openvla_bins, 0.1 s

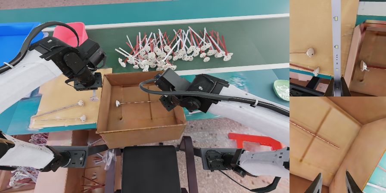R 109 9 499, -7 3 100, 80 -60 7, 35. L -242 -44 497, -17 24 96, 97 -10 20, 10. Camera 613, -1 -37 -93

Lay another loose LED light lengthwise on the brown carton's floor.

141 128 126 126 133 142 101 135 130 125 129 133 143 0
